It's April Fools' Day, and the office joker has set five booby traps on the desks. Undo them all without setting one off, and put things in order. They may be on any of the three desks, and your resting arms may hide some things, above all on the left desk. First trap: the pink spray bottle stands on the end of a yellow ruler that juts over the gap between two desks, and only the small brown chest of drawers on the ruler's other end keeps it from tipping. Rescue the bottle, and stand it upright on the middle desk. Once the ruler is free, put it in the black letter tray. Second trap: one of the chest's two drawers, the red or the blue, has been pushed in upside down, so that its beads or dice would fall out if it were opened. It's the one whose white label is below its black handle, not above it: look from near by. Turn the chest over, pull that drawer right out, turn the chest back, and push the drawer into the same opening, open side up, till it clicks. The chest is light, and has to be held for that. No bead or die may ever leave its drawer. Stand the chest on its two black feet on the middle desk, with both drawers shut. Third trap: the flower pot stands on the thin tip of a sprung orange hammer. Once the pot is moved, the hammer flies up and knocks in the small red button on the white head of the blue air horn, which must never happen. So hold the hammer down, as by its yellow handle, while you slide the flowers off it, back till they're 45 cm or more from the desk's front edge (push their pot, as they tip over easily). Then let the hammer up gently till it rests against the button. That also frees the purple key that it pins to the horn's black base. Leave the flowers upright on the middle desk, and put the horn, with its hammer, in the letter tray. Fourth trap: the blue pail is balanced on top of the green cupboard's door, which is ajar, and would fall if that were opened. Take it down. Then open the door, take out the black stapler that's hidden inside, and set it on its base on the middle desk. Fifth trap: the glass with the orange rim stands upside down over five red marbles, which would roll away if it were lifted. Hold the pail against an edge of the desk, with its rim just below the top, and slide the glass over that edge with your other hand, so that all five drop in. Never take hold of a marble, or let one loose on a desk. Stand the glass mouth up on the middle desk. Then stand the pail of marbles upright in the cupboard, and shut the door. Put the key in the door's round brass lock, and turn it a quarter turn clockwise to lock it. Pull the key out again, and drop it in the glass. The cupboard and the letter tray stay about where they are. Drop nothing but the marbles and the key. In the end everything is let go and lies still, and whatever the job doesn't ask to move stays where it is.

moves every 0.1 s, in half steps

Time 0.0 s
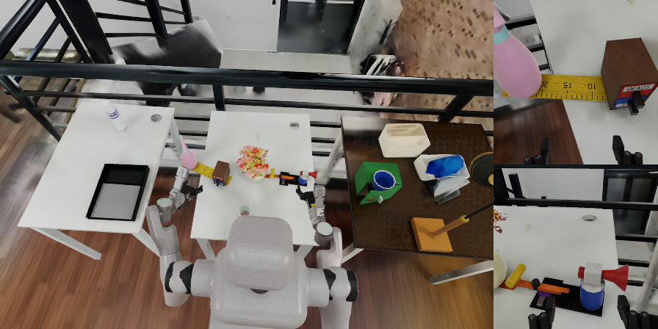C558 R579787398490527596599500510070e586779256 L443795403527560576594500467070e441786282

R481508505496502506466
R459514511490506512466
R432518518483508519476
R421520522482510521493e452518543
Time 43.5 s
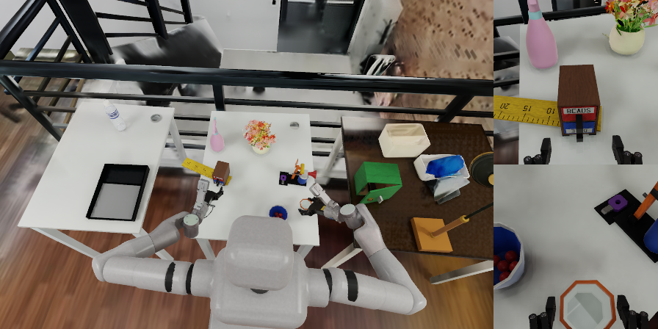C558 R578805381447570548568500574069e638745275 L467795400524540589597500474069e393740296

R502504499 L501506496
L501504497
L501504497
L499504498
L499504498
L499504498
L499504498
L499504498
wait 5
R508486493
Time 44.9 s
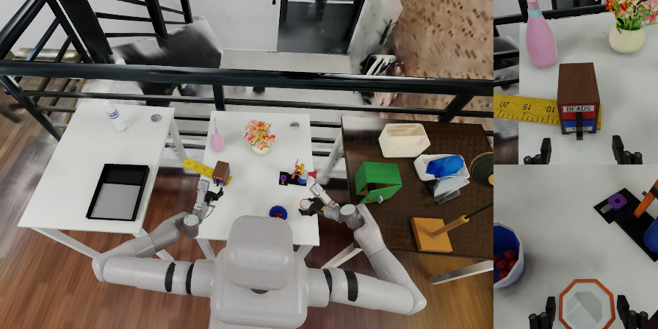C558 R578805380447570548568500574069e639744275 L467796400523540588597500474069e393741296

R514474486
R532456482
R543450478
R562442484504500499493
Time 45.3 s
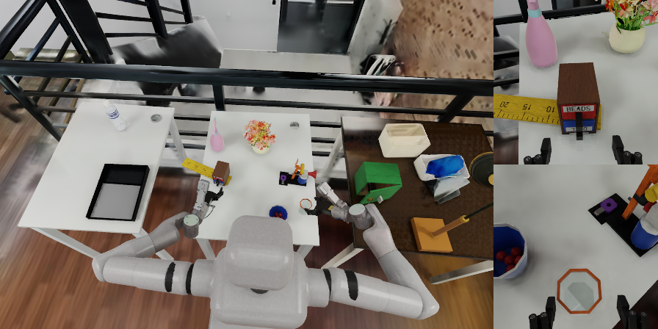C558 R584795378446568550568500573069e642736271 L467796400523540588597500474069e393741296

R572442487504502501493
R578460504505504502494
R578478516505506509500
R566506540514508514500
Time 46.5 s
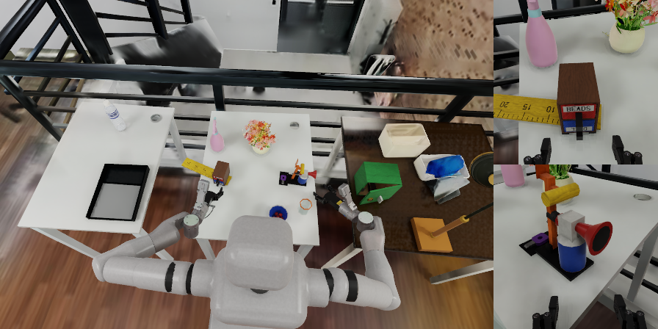C558 R597810404442529576579500561063e627761281 L467796400523540588597500474069e393741296

R436504528507504508500
R458498513
R483496506
R499494504
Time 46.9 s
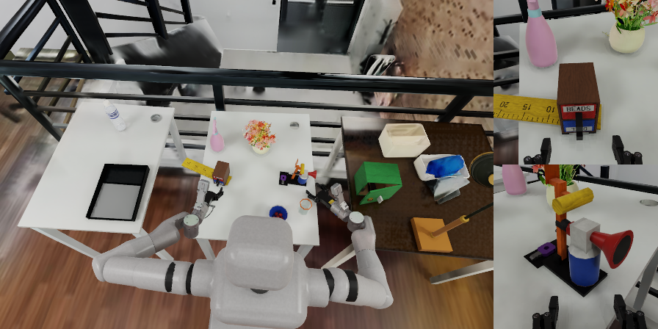C558 R590810406442526577580501560063e623764282 L467796400523540588597500474069e393741296

R501494504
R501494504
hold
hold
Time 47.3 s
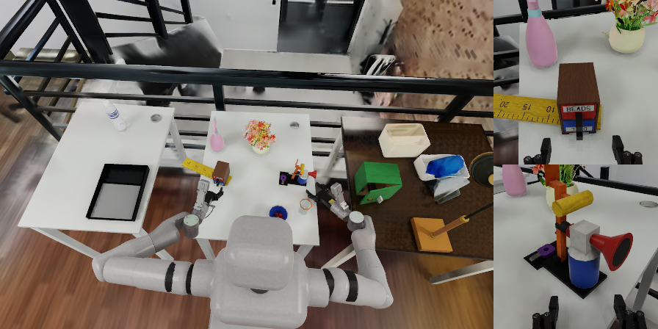C558 R590810407442526577580500560063e623764282 L467796400523540588597500474069e394741296

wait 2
R497502503 L502498506498500501500
R495502508 L505498513496500501500
R490504512 L508490527494500502500
R485506516 L509484535494500502500
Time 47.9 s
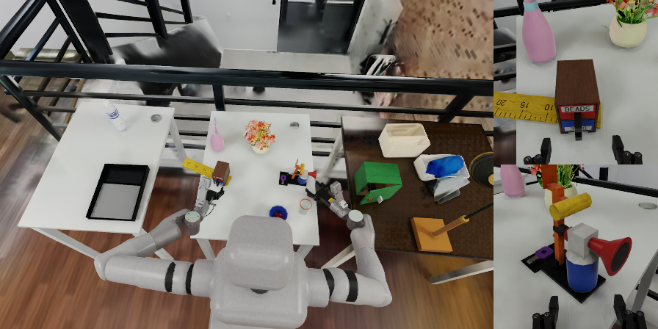C558 R590810409442526577580500560063e623765284 L468797402523545586597500474069e395742298

R482508519 L509484542498498501500
R479508525500502500500 L509490543497498499500
R475510530 L509502543
R469510532 L508504546
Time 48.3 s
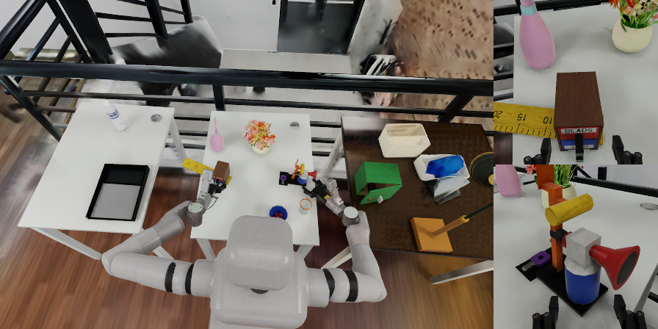C558 R586811414443526578580500559063e620767288 L470797410523547585597500475069e398747302

R470510534 L509512543
R472508536 L511514541
R476508532 L509514535
R476506528 L507512531
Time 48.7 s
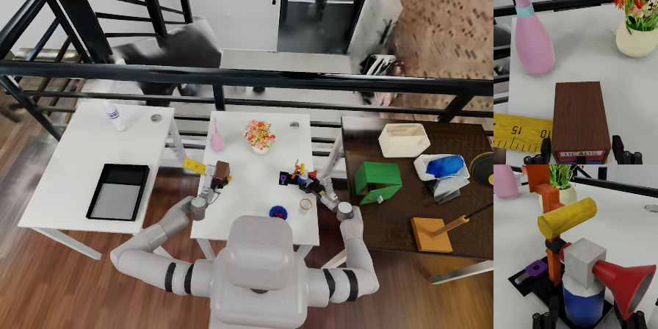C558 R581813420443526578580500559063e616769294 L472800417522547585597500475069e402752306

R482506519 L506508523
R486506514 L504504518
R492504507500500500468 L502500510500500500478
R494502502500500500468 L501498504501500502478
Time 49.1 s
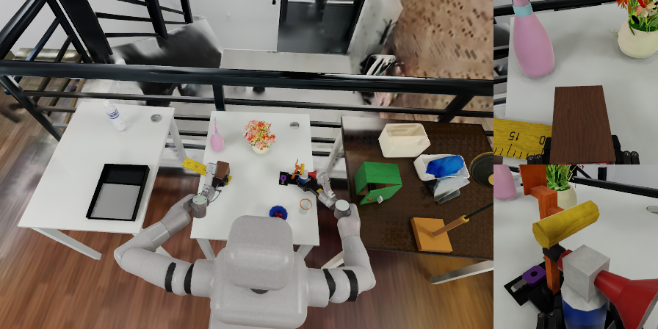C558 R579813423443526578581500559049e614769297 L472802420522547585597500475061e403754308

R497502499500498500477 L501496502500500500485
R497502499500498500486 L501496502500500500489
R497502499500500500486 L501496502500500500489
R497502499500500500486 L501496502500500500488
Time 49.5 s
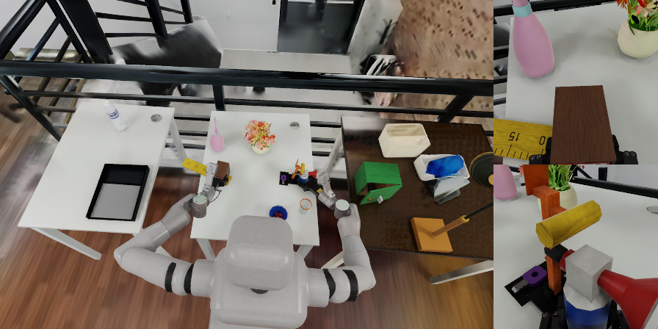C558 R579813423443526578580500559045e614769297 L473802420522547585597500475060e404754308

R497502499
R497502497 Le502508495
R497504497 Le502508495
R497502499
